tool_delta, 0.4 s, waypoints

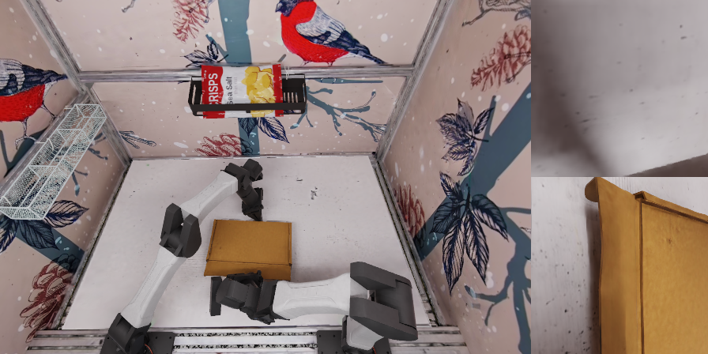R -58 823 305, -35 68 65, 7 -67 74, 0. L -34 867 520, 37 93 0, 93 -37 -2, 0. Camera 887, -1 76 65, 100 2 0

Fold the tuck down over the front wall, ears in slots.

R486487524501499497500 L500500500500500500500
